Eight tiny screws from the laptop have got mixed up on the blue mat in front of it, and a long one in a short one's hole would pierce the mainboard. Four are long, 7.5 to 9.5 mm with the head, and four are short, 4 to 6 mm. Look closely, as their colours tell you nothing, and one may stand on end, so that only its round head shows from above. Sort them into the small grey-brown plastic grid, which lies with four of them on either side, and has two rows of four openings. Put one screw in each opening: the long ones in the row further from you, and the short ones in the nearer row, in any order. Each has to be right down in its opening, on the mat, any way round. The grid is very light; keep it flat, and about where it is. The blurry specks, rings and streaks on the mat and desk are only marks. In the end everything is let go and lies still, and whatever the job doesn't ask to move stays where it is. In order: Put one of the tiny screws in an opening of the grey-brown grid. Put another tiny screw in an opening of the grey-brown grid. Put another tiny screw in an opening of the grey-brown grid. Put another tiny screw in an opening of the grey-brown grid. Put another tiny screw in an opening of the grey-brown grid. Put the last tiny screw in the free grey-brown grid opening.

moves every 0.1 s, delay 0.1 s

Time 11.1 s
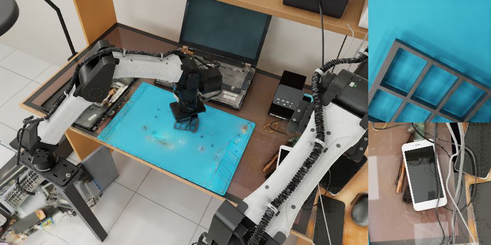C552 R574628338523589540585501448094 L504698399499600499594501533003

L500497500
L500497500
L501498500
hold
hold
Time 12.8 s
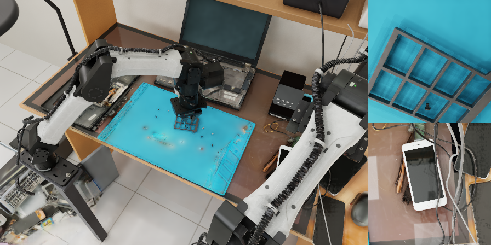C552 R574628338523589540585501448094 L505693399500600499595501531021

L482478522502547496500
L476482530502559496500
L473488534502571497500
L475492534502579496500
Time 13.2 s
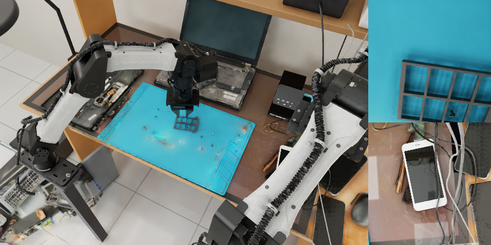C552 R574628338523589540585501448094 L499691404498600499599502489021

L478493531502584495500
L481491528502586494500
L485488525502581493500
L489487522502575492500
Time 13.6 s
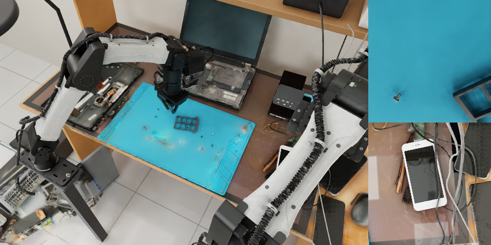C552 R574628338523589540585501448094 L489694412494600497565501424021

L493487517503560492500
L497487513503546493500
L501486510503529493500
L502485509504517493500
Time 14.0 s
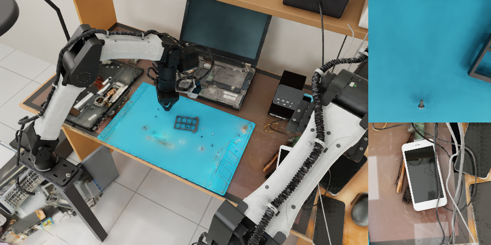C552 R574628338523589540585501448094 L486694415494600497514497401021

L502485508504509493500
L502485508504504493500
L502485508504502493500
L501485508504501493500
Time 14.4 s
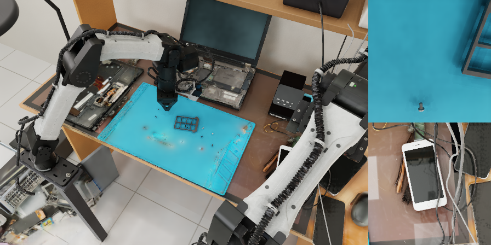C552 R574628338523589540585501448094 L486694416495600497504497400021

L502486507503500494500
L502490506502500496500
L502497502
L501502500
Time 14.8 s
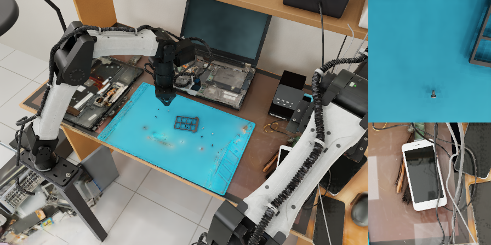C552 R574628338523589540585501448094 L486690418501600500503500400021

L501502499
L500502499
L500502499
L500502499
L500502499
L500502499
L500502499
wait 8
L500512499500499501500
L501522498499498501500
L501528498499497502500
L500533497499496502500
